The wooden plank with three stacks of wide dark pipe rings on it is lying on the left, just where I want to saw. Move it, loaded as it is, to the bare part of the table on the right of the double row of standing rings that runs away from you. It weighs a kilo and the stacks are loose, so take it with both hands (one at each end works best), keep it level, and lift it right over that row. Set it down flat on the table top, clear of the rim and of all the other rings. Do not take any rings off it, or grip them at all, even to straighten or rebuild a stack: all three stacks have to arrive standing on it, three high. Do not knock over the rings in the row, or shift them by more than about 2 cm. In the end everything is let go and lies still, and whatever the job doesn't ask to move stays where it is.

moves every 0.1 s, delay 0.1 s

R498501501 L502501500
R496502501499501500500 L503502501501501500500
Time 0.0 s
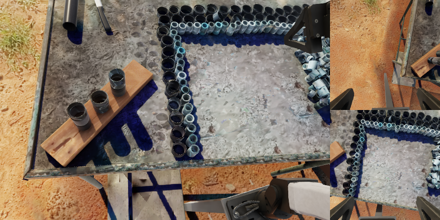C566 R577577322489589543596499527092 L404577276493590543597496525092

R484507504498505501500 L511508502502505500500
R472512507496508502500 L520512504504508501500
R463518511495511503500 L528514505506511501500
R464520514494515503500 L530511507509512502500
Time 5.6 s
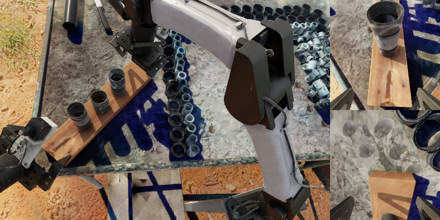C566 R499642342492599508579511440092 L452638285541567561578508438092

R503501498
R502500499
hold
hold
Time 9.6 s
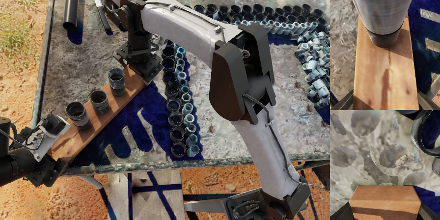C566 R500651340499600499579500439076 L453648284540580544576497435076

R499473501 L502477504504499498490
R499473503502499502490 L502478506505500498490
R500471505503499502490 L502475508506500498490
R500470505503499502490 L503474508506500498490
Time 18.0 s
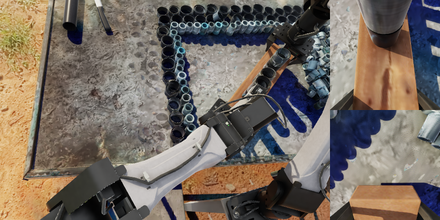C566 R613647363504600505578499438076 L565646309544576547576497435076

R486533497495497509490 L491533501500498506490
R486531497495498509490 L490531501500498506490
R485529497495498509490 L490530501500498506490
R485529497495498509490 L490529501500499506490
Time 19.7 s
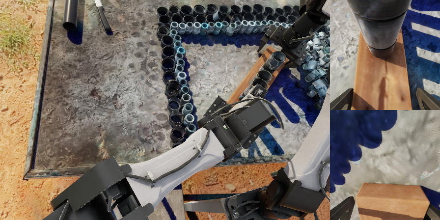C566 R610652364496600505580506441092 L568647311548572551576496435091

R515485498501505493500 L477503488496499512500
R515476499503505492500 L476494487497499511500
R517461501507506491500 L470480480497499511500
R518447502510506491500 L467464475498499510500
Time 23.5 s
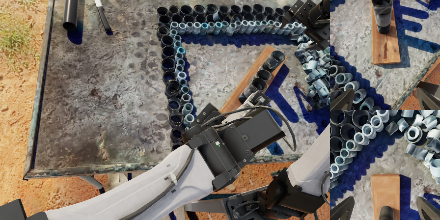C566 R615628367507597524578510438092 L552626294542577548574501433091

hold
hold
L501502500
hold
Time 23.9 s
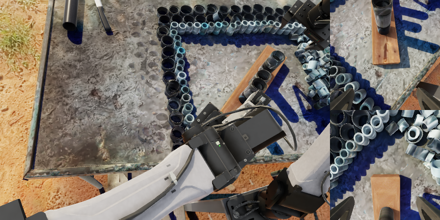C566 R615628368507597524578509438092 L552626294542577548574501433091

hold
hold
hold
hold
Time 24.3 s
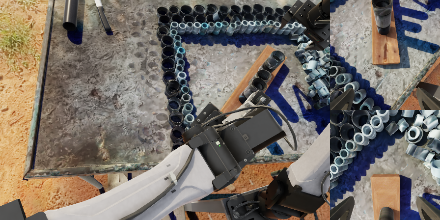C566 R615628368507597524578509438092 L552626294542577548574501433091

done
